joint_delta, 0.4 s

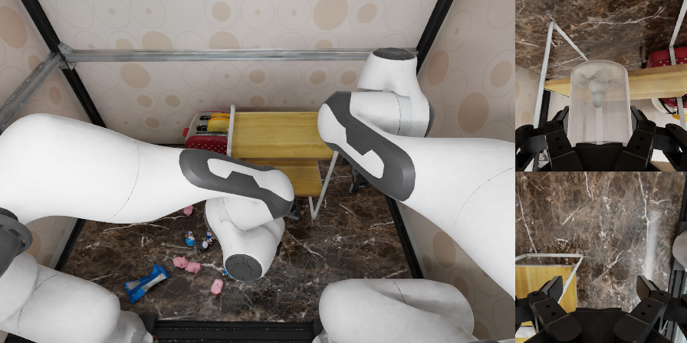R joints 1 -41 1 -152 0 110 44, 329 -299 323, -1 -2 -100, -100 -4 1, 85. L joints -15 -5 -48 -146 105 143 -4, 326 -125 224, 82 -26 -51, 29 96 0, 63. Camera -137 -69 892, 64 1 -77, 2 -100 0

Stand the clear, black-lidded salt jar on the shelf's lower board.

L506503508504525514495460
